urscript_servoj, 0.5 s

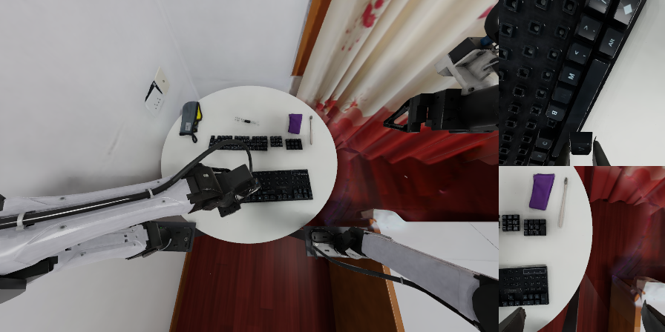R joints -13 78 98 -85 -6 -12, 273 -352 315, 46 2 -89, 2 -100 -1, 92. L joints -61 89 52 -47 0 3, 132 72 55, 5 -10 -99, -90 -45 0, 16. Camera 54 -3 573, 38 2 -92, 3 -100 -1
servoj([-0.2273, 1.3533, 1.7184, -1.4832, -0.1111, -0.2138]) # right
rq_move(0) # right
servoj([-1.0658, 1.5580, 0.9131, -0.8281, 0.0071, 0.0473]) # left
rq_move(210) # left

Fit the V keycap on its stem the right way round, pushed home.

servoj([-0.9588, 1.6111, 0.9682, -0.8651, 0.0043, 0.3967]) # left
rq_move(230) # left
